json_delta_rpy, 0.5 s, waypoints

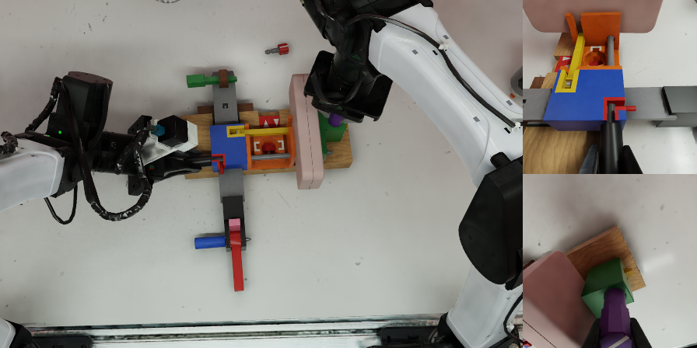R 324 -145 123, -2 -1 -100, -38 -92 1, 21. L 278 64 53, 5 -87 -50, -100 -6 0, 17. Camera 0 0 854, 31 -5 -95, -3 -100 4

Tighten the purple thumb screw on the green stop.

{"right": {"position": {"x": 0.8, "y": 0.1, "z": 0.2}, "rotation": {"roll": 0.0, "pitch": 0.0, "yaw": -9.1}, "grip": 0.00}, "left": {"position": {"x": 0.0, "y": 0.0, "z": 0.1}, "rotation": {"roll": 0.1, "pitch": 0.0, "yaw": 0.1}, "grip": 0.00}}
